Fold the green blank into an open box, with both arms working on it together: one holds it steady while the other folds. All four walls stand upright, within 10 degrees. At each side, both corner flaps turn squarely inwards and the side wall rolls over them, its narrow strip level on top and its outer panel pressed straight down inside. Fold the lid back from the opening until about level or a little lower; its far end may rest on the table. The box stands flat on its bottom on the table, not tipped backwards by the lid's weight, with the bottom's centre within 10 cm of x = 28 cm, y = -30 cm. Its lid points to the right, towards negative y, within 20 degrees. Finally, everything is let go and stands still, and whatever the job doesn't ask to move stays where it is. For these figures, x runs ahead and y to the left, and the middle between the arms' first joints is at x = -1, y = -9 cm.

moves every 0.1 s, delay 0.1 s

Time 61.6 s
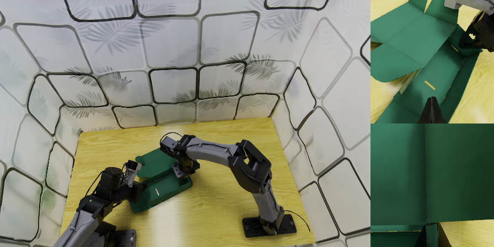C556 R497738345504600502590496543008 L455721324553566553585459466000

L494507463486487492500
L494515462481486493500
L493519462476484493500
L494518463478484494500
L491519471478482498500
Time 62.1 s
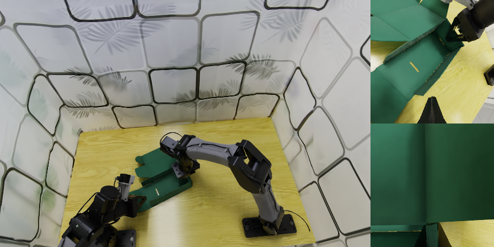C556 R497738345504600502590496543008 L458719309561562550578441478000

L489524482477478504500
L489521489480476505500
L493519496483475505500
L498516501486475504500
L501513506489479502500
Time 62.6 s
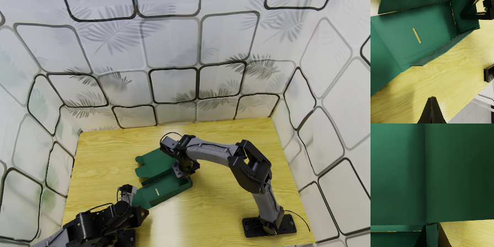C556 R497738345504600502590496543008 L459728300550577539582443506000

L507508509493483499500
L510506510496487497500
L510507509497490498500
L510506510498493499500
L510504511499495499500
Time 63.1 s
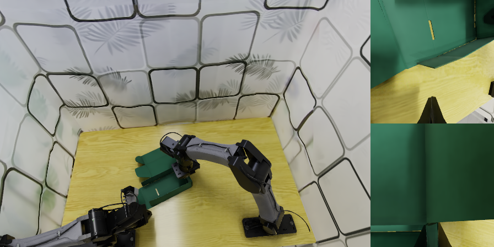C556 R497738345504600502590496543008 L462732302543582537582447522000

L510503511499497499500
L511503508499500499500
L510502509
L508500510499504499500
L505498516500504499500
